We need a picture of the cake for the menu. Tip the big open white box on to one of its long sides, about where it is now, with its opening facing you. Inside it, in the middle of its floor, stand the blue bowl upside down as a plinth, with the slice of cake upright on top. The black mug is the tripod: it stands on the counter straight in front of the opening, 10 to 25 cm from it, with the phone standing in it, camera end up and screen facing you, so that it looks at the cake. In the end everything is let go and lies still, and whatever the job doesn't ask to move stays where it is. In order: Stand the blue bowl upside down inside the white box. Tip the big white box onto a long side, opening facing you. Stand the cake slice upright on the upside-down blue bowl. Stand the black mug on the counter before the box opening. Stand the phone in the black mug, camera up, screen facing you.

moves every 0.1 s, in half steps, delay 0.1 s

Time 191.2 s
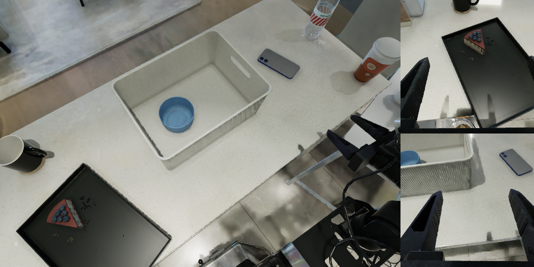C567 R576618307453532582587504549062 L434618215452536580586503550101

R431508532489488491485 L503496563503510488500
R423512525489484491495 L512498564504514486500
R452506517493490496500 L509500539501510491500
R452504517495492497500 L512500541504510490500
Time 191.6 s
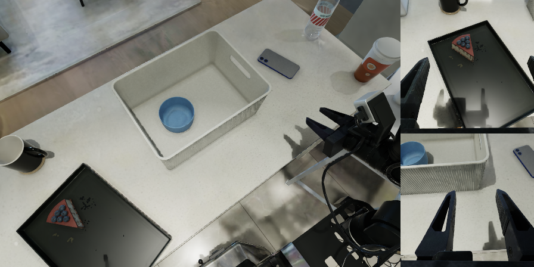C567 R565620313450541576584502554041 L434618226459540582588496546101

R440504521494490494500 L518498554507512488500
R425512526492486490500 L523500566507514485500
R453506518494490494500 L514500542505510491500
R454506517491490495500 L515500540505512491500
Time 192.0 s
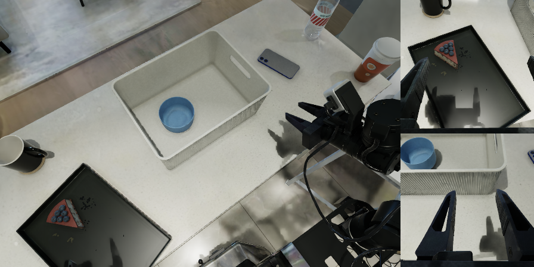C567 R554621317447546571581501559041 L436618236467540586591488541101

R440506521491488495500 L520498552507512488500
R426510529491486492500 L519500564507514485500
R453508515494492494500 L517500541504510490500
R453506515494492494500 L514500539504508490500
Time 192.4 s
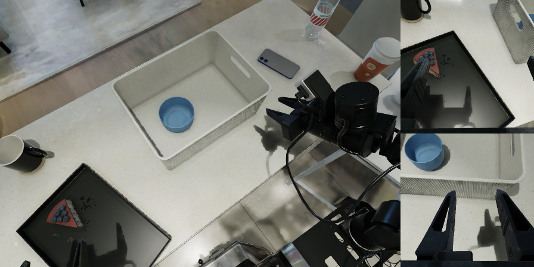C567 R544624321445553565577500564041 L439618245477539589592479533101

R439508519493488493500 L520496552507512488500
R424512528491486492500 L521498565507514485500
R450508516493492496500 L514500542504510490500
R453508518493492496500 L514498542505510491500
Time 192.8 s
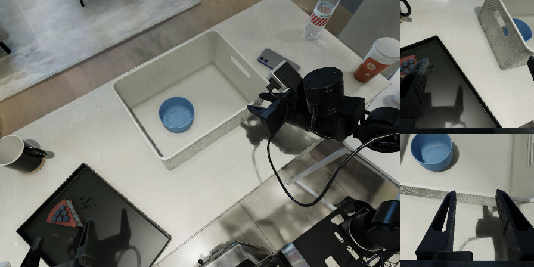C567 R534626325445559559572499569041 L441618254485537592592471527101

R442514521491490492500 L520496555508512486500
R431518528491490492500 L522498563508514486500
R431524528489490491500 L522500563507514485500
R433526529489490491500 L523498566508514484500
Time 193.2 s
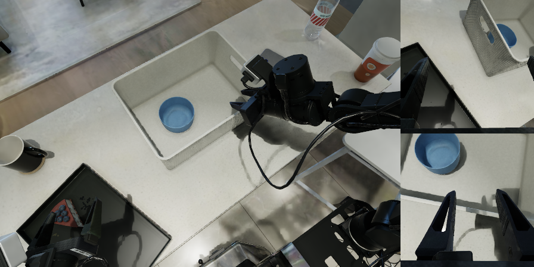C567 R523630330445565552568498573041 L444618265495534594591462519101

R435526528489490491500 L523498566508514486500
R438532528489492491500 L521498565508514486500
R439534530490494489500 L523498566507514485500
R442536530490494489500 L522498563508514486500
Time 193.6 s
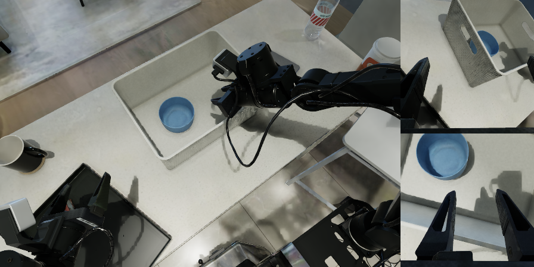C567 R512636335448573545564499577041 L448618277506529595587452509101

R444540529491496492500 L525496562508514486500
R446544530491498492500 L524498564507514485500
R450544528489498491500 L521496560508514486500
R465528518494498494500 L515498540507510493500
